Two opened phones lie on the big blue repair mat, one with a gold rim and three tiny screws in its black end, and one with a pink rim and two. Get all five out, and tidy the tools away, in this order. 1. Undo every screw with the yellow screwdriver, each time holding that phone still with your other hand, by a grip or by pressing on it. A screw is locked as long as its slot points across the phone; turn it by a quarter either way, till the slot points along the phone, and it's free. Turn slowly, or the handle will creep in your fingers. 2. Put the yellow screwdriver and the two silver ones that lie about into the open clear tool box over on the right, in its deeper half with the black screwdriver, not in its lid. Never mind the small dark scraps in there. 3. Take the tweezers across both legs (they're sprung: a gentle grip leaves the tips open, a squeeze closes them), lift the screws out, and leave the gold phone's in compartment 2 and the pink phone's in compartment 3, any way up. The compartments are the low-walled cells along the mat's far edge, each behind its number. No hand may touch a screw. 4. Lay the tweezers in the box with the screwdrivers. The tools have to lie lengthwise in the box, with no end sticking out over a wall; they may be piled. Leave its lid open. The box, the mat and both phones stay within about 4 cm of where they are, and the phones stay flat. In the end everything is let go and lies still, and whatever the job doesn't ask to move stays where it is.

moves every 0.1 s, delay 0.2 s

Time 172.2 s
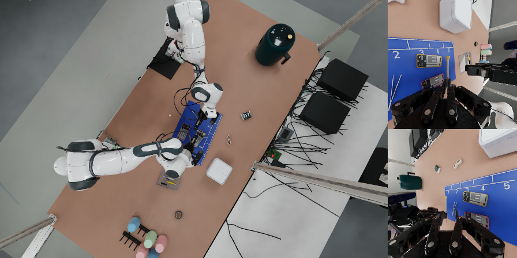C583 R504801272535574558462568437036e376696233 L502809287463571440463429440009e493698418

R511494508504501498500
R511494508504501498500
R510496507504501499500
R507499505503500499500
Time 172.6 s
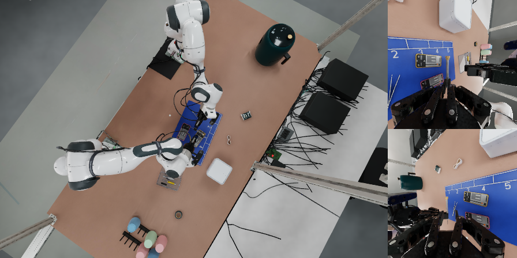C583 R504800272536573558462568437036e376696233 L502809286463571440463429440009e493698417

R505501502
R503501500
hold
hold
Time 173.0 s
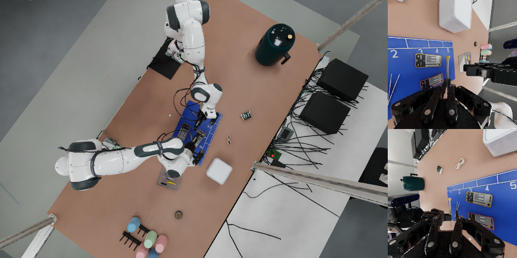C583 R506800274536572560462570439036e377697233 L501809286463571440464429440009e493698417

hold
hold
hold
hold
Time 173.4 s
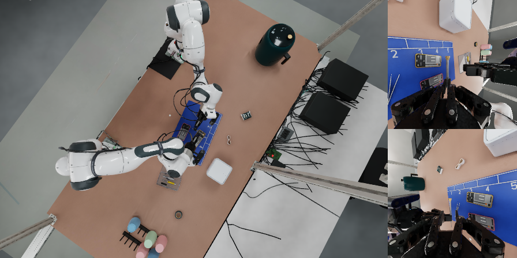C583 R506799274537571560462570440036e378697233 L502809286463571440464429439009e493698417

hold
hold
hold
R499499502
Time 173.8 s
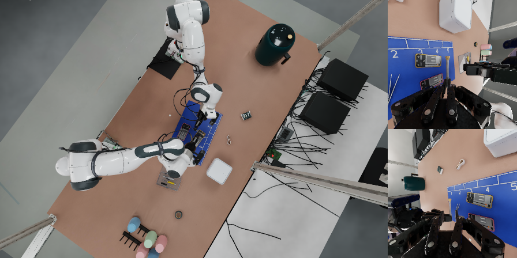C583 R507800273537571560463570440036e378697233 L502809286463571440464429439009e493698417

R499499501
hold
hold
hold
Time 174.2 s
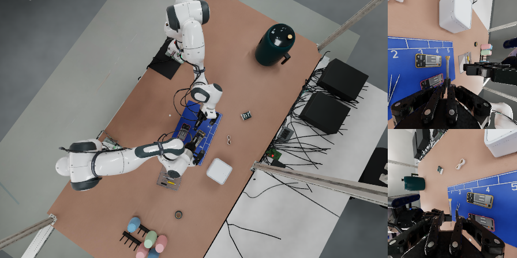C583 R507799273537571560463571440036e378697233 L502809286463571440463429439009e493698417

R500503504
R502507507
R505512511
R509517514
R512520515
R514522516
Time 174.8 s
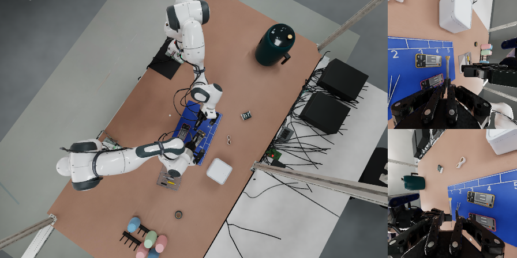C583 R507801275536570561463571440036e379698233 L502809286463571440463429439009e493698417

R513518513
R511514510
R509509507
R507506505498502499500
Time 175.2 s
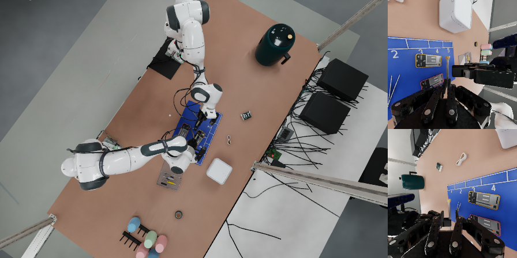C583 R509806280535570562463571440036e384701232 L502809286463571440463429439009e493698417

R506505504498502499500
R505505505498502499500
R505504504
R504504503
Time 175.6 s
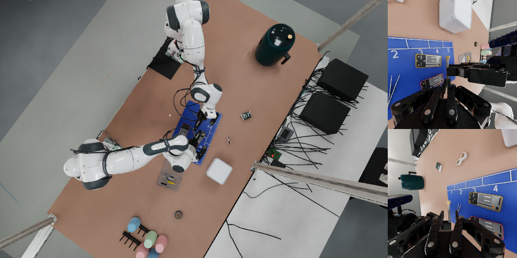C583 R510808281535570562463571441036e386702232 L502809286463571440463429439009e493698417

R504503502
R503502501
R503502501
R503502501
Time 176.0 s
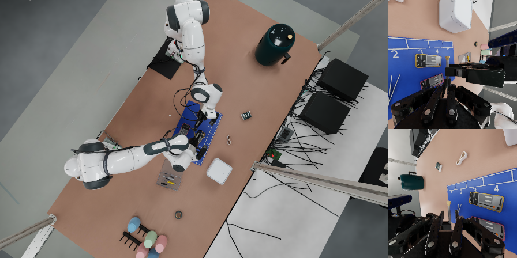C583 R511809282535570562463571441036e386702233 L502809286463571440463429439009e493698417

R503502501
R503502501
R503502501
R502502502
R501502501
hold
R500501498
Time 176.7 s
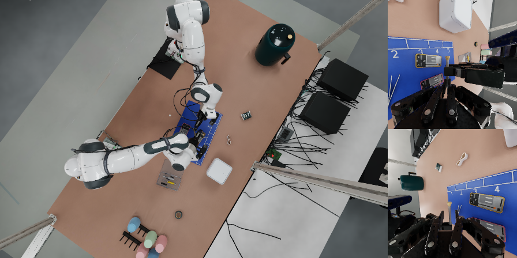C583 R511809282537571561463571440036e387702233 L502809286463571440463429439009e493698417

R500500497
R500500497
R500500498500500500464
R499500499500500500464
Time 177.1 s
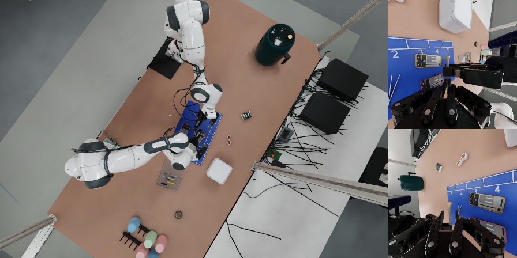C583 R512809282537571560463571440036e387703233 L502809286463571440463429439009e493698417

R499499500500500500465
R499499501500500500481
R499499500500500500493
R499499500500500500493
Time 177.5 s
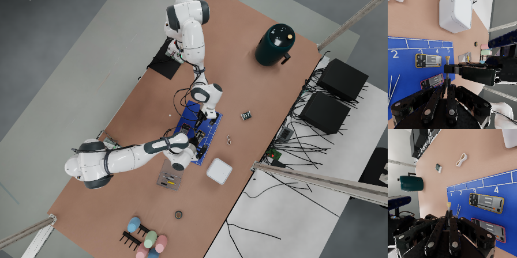C583 R512809282537571560463571440007e387703233 L502809286463571440463429439009e493698417

R499499500500500500493
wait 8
L500500500500500500527
L500500500500500500527
L500500500500500500527
L500500500500500500518
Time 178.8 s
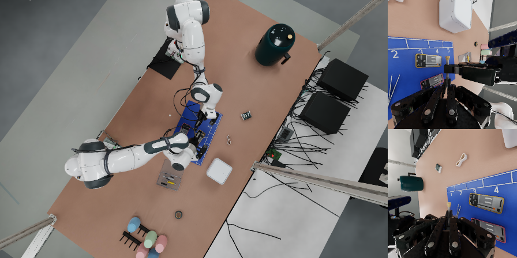C583 R512809282537571560463571440007e387703233 L502809286463571440463429439013e493698417

L500500500500500500505
hold
hold
hold
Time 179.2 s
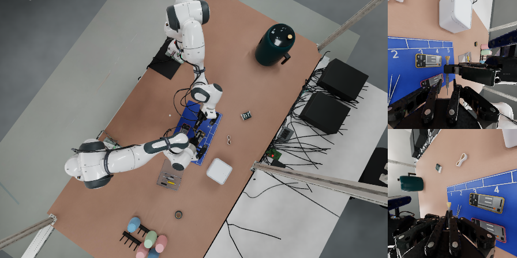C583 R512809282537571560463571440007e387703233 L502809286463571440463429439036e493698417

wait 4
L502497502
L503494505
L506488510
L508483514
L509477518
L509475523
R493503492498499501493 L506483524500500499516
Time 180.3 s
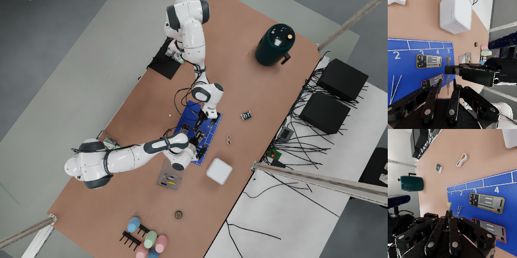C583 R512809282537571560463571440007e387702233 L503808287463571440463430439036e493698418

R488504483496499502493 L502493524502501498516
R478507466492497503493 L500506525504501495516
R469509453488496504493 L500514526507501493500
R458510438485495506493 L501520528509501490500
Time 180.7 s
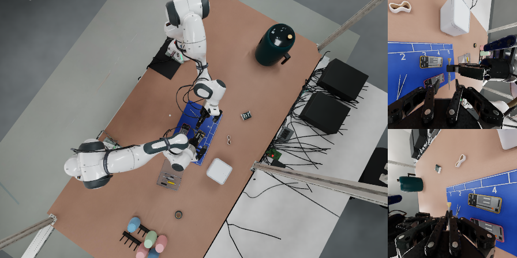C583 R511810279537572559462570439007e386702233 L506804290463572441462430439050e492696422

R451511429484495508493 L503523529510500487500
R446511424483495510493 L503524529510501484500
R444512422482495510493 L503524530511502483500
R444512423482495510493 L503524530511502482500
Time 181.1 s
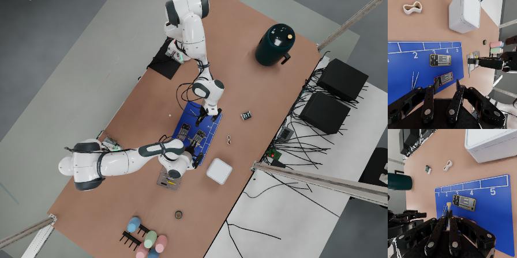C583 R502813261532581549463558428007e380698232 L507811297469580450455441433052e492696422

R444513424482495510493 L504523529510503481500
R445513425483494510493 L504524528508504480500
R446513425483494510493 L504524526507504479500
R447513424483494511493 L503526524505504479500
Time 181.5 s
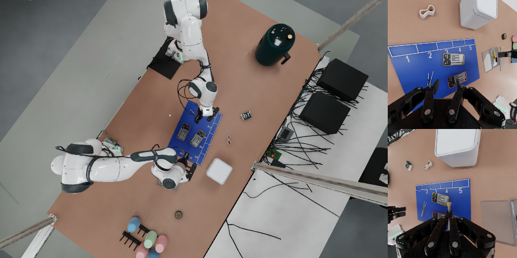C583 R487817236523591534462541417007e372694230 L508820305483591462443460428052e489696422

R448513424482495511493 L502528521503505479500
R448513424482495511493 L501531516501505480500
R449512425483494511493 L500534511500505481500
R455520434484495510493 L499533505499504483500
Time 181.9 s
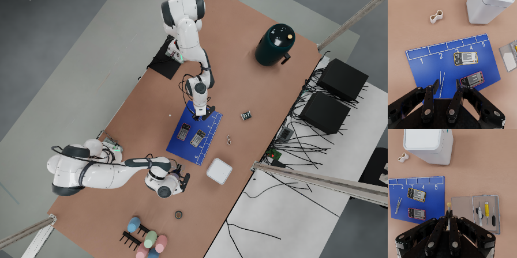C583 R472822212512598518464522409007e367693228 L510829312503595470433480429052e486696420

R461527443486495510493 L498531501498504484500
R475534464490497507493 L497525497498504486500
R489541481493498504493 L497521496497504487500
R499539491496498502493 L498515496497503491500
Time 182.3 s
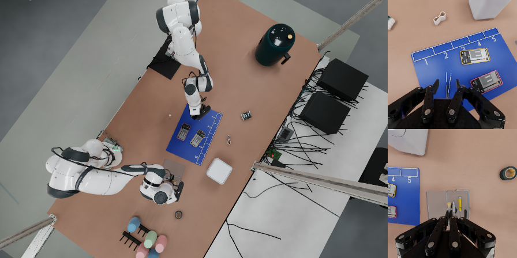C583 R457828191501600504468504405007e366693226 L511840315521594472428495431052e478700414

R503536495497499501493 L499510496497502493500
R505525495497499501493 L500505496498502496500
R506515495497499501493 L501500496498502498500
R505508496497498501493 L500497495497502499500
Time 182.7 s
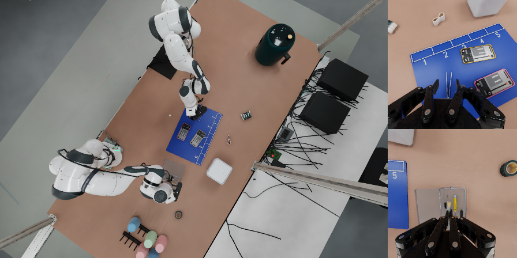C583 R455836190501600502468502405007e369694224 L510844315527592471427501432052e470704410

R506505496497498501493 L500496495497502499500
R506504496 L499496495497501500500
R506504496 L498497496
R506504496 L497497496
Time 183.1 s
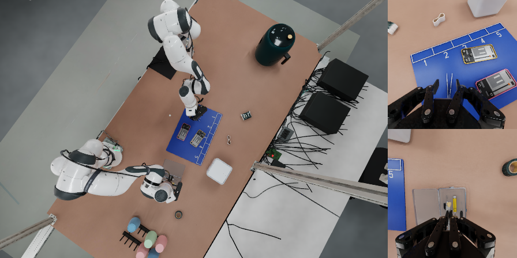C583 R455838190500600502468502405007e371695223 L511844315528591471426501432052e469704409

R506504496 L497497496
R506504497 L497497496
R506504497 L497498497
R506504498 L498499499
R505504497
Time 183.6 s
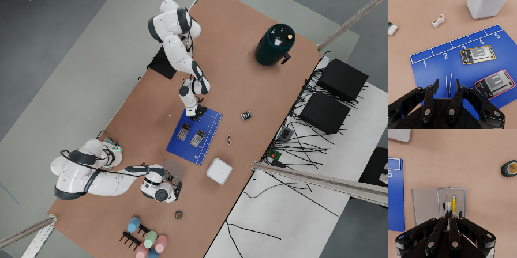C583 R455838190500600500469500405007e371695223 L511844314528591469426500433052e469704409

R505504497 L499501502
R505505497 L500501503
R505505497 L500502503
R504504498 L500501502
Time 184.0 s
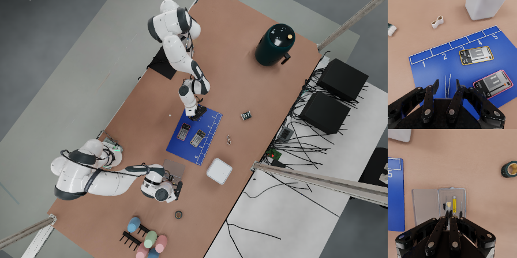C583 R455838190500600500469500405007e371695223 L510843313528591468426500433052e468704409

R503504498
R503503498
R502502498
R502502498
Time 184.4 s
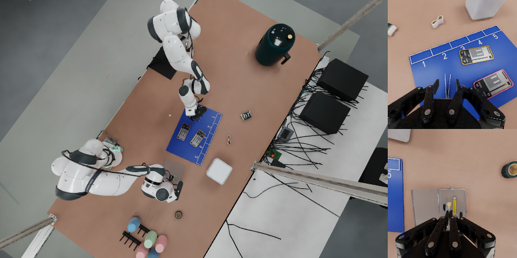C583 R456838190500600500469500405007e372695223 L510844314528591469426500433052e468704409

R502502498
R502502498
R502502498
R502502498
R502502498
R501501498
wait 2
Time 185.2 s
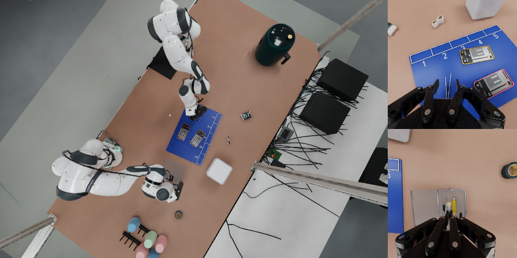C583 R456839189499600500469499405007e373695223 L510844314528591469426500433052e468704409

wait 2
R500503501
R500506501
R500514500
R499520500
R499525500
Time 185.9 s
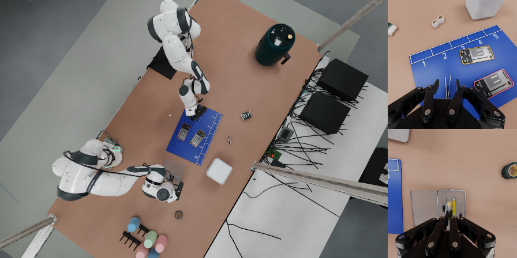C583 R457840189500600500469499405007e374696222 L510844314528591469426500433052e468704409

R499527500
R499524500
R499519500
R499512500
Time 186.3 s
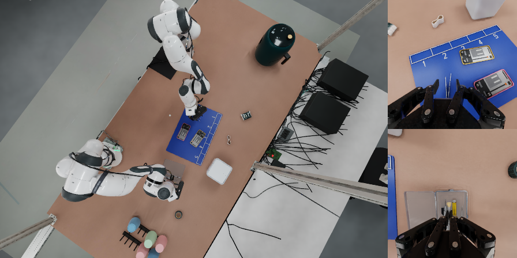C583 R457847189499600499469499405007e378698221 L510844314528591469426500433052e468704409

R500506500
R500502500
R500501500
hold
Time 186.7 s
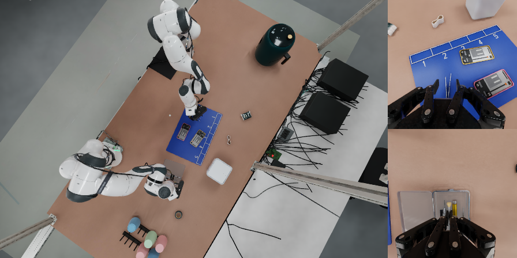C583 R456851189499600500469499405007e380700220 L510844314528591469426500433052e468704409

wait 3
R500500499500501500514
R500500499500501500512
R500500500500500500512
hold
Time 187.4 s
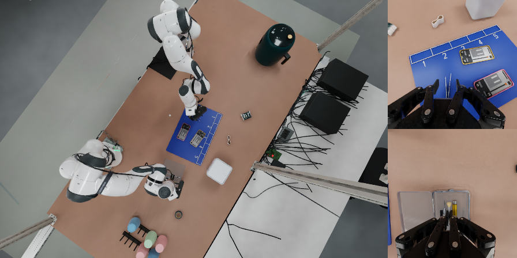C583 R456851189499600500469499405011e380700220 L510844314528591469426500433052e468704409

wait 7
R500497500
R500495500
R500490500
R499484500
R498475500 L501503500500500500482
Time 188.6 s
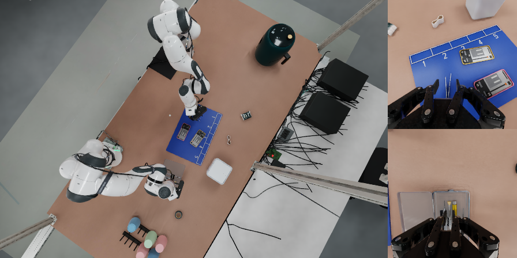C583 R457851189500600499469499405019e380700220 L510844314528591469426500433052e468704409

R496466501 L502507500500499500482
R493460502 L502510500500499500482
R492458503 L502514500
R491452503505504501500 L502517500
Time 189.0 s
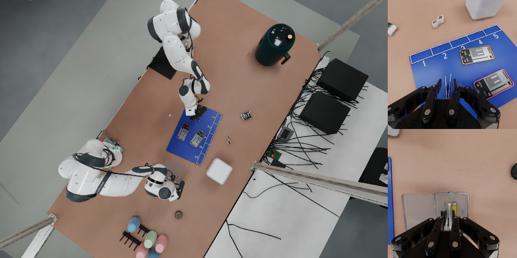C583 R459847188500600499469499405019e379699220 L510844314528591469426500433036e468704409

R491448504508508502500 L501518499
R496444511516516504511 L501519499
R502441519521522505511 L501519498
R512447532525526506511 L502517497
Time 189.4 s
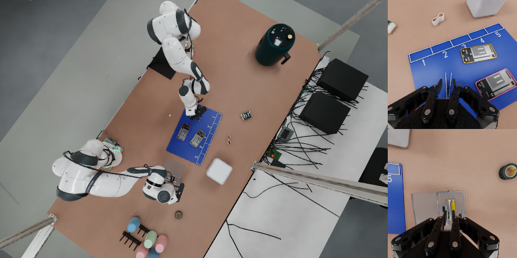C583 R458835188499600502465502406019e372696222 L511847315529591469426500433034e467706407

R521455541526527507500 L503515496
R527466549527527509500 L503514495
R531474552527526511500 L503513495
R534480553527526514500 L502511494
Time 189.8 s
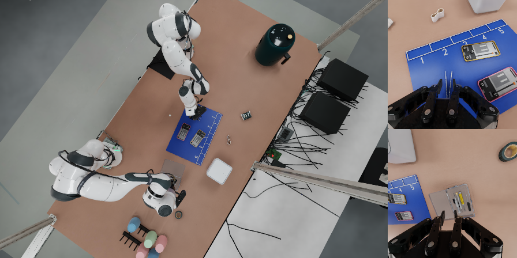C583 R460820195496597524442518421030e370694222 L510850316528591469426500433034e466708405

R537483551527525515500 L502509494
R538483550527524517500 L502508493
R539481550527523518500 L502507493
R539478550527522519500 L502507493
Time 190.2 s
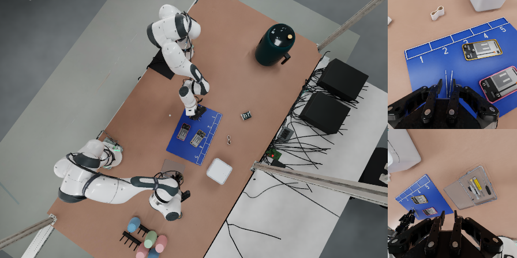C583 R469814211493586551418524448030e377699219 L510852316528591469426500433034e466709404

R539476550527521520500 L502507494
R537476546525518519500 L502507494
R534477542524516518500 L503508494
R529479535520513515500 L503508494
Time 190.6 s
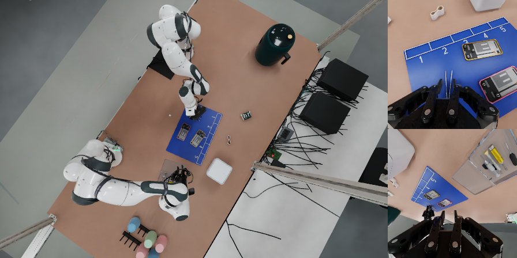C583 R478810225490570571405514473030e386705215 L510852316528591469426500433034e466709404

R525480530518510513500 L503508494
R520481524514507510500 L502507494
R517481519512505507500 L502507494
R513483514509504504500 L502506494
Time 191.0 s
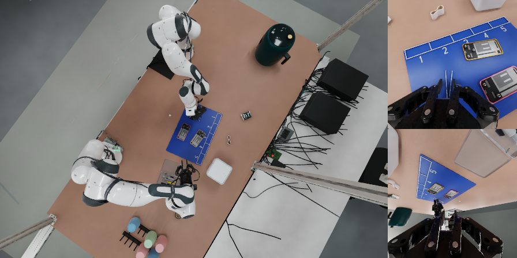C583 R484807233489557581401502485030e392711212 L510853316528591469426500432034e466710403

R510484510508503501500 L502505495
R507485508507502500500 L501504496
R506486508506501499500 L501503496
R506486508506501499500 L501503496
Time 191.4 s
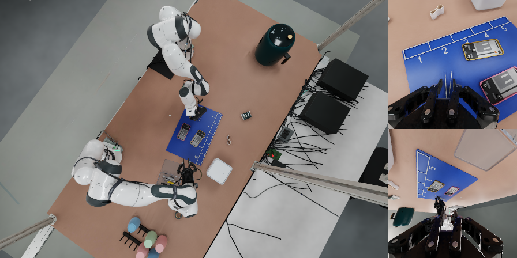C583 R486807234489554583401499488030e394713211 L511853315528591469426500432034e466710403

R506487508506501499500 L501503496
R506487508506501499500 L501503497
R506487508506501499500 L501503497
R506487508506501499500 L501503497
R506487508506501499500 L501503497
R505490506504501499500 L501502498
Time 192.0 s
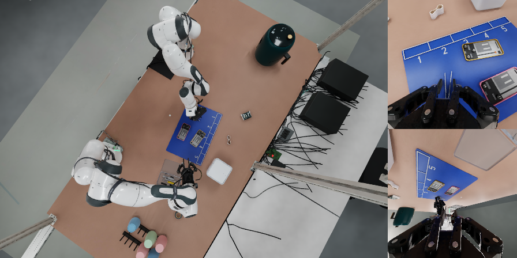C583 R486806235489553584401499488030e394713211 L511854315528591469426500432034e466710402

R504494503 L501502498
R502497501 L501502498
R501498501 L501502498
L501502498
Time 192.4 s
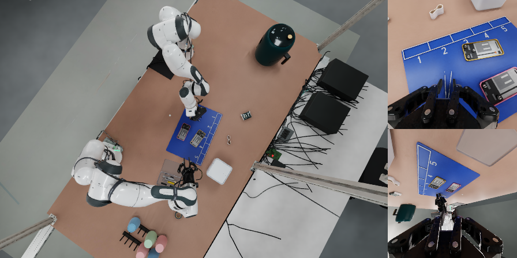C583 R487803236490551586401500488030e394713211 L511854315528591469426500432034e466710402

L501502498
L501502499
hold
hold
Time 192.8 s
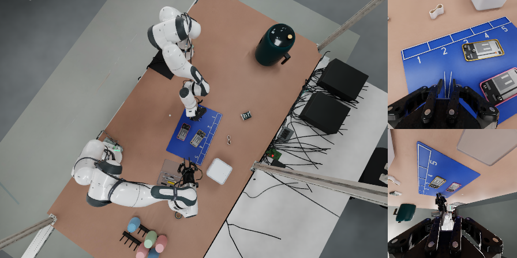C583 R488803236490550586401500489030e394713211 L511854314528591469427500432034e467711402

hold
hold
L500499500500501500479
L500499500500501500479
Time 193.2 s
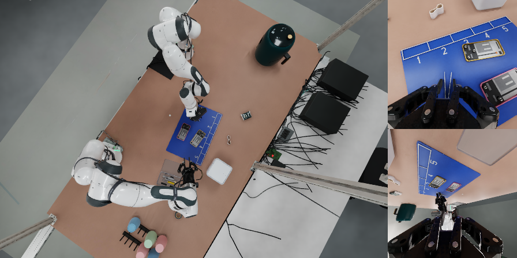C583 R488803236490550586401500489030e394713211 L511854314528591469427500432034e467711402

L500499500500501500479
L499500502501501499494
L499500501
hold
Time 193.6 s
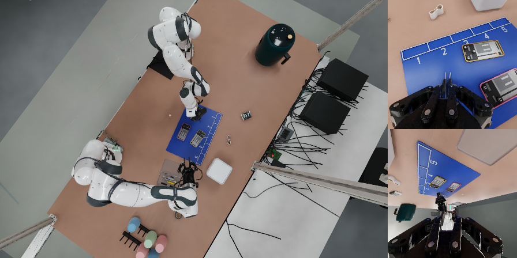C583 R488803236490550586401500489030e394713211 L511854314528591468427499432013e467711402

hold
hold
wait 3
L500499502
L501497502
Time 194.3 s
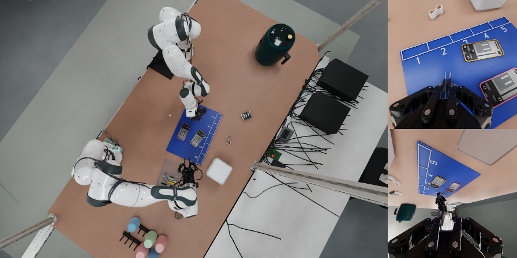C583 R488803236490550586401500489030e394713211 L511854314528591468426499433013e467711402

L502494502
L502491502
L502486502
L502482503
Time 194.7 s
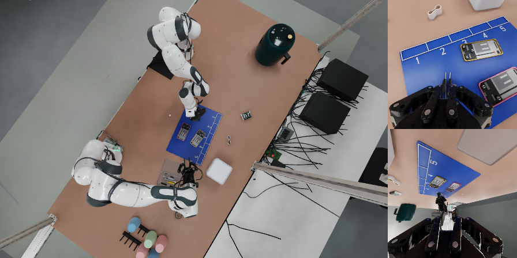C583 R488803236490550586401500489030e394713211 L510854313529590468426500433013e466711402

L501479503500497504500
L499477504500494507500
L499472505500490514500
L498467506499486519500
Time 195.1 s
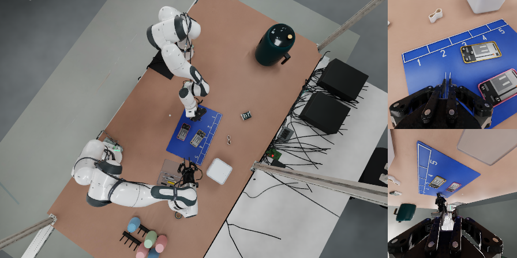C583 R488803236490550586401500489030e394713211 L511852313529590468426500433013e467710403

L497460503499482524500
L498452501499480527500
L491454495500479528500
L484458489501479528500
